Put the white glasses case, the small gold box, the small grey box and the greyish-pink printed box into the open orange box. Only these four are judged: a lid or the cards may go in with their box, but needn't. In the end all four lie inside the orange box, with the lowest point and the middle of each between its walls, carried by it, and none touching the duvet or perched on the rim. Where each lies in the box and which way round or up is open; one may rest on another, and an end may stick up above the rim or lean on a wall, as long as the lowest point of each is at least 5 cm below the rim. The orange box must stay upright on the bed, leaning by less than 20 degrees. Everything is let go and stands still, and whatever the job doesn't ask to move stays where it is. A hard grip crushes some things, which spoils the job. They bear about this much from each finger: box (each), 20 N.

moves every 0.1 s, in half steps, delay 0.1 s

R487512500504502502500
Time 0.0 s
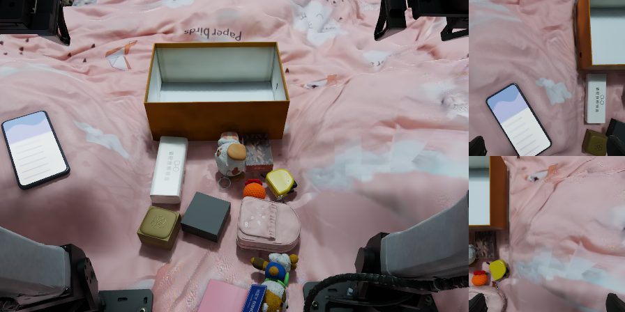C553 R562561349497589546600501503093 L433562342500589546600499503093

R475526501507504503500
R458540495509506504495
R451538492513506506495
R448536493514506507495
R450538494514508507500
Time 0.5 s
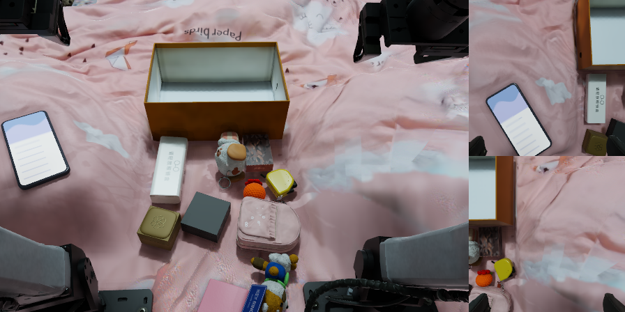C553 R555571347495589546600504504088 L433562342500589546600499503093

R447540495514508507495
R447542495514508509495
R449540496515508510495
R451540496515508510500
R448540497515508510495
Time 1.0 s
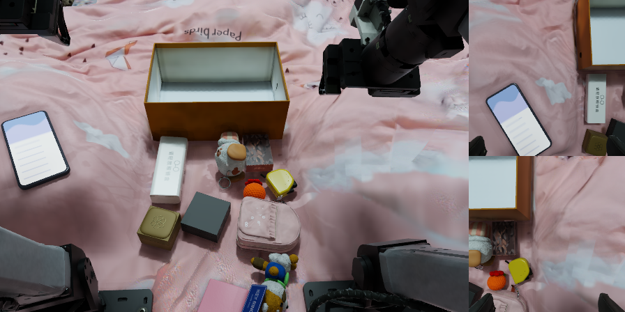C553 R544583342490587548600508506081 L433562343500589546600499503093

R448540497515510511495
R447540499515510511495
R449540500515510511500
R448538502515510511495
R448538502516510512500
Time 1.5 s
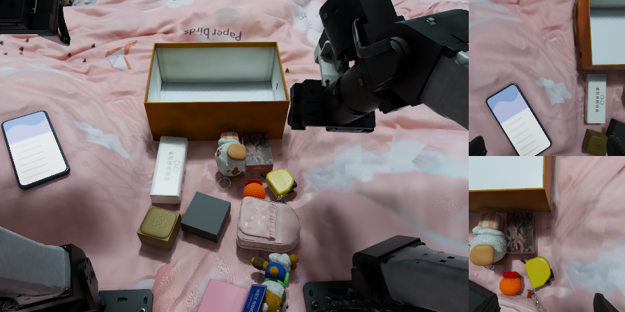C553 R531597338486585550599512507072 L433562343500589546600499503093

R449538504515508511495
R454536504515508511500
R470516512513508511500
R476514513512508508500
R479514512510506507500
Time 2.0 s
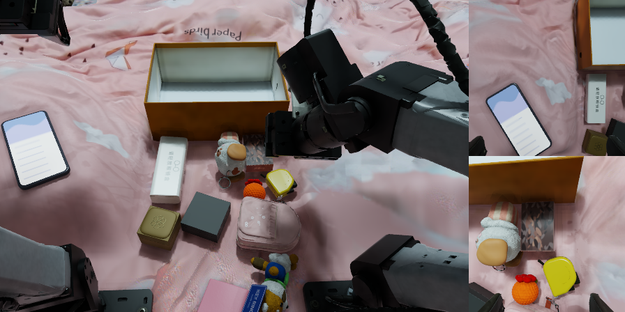C553 R523605336482583553598516508068 L433562343500589546600499503093

R481516507507504503500
R485518504
R488514507505502503500
R490510506
R493512505
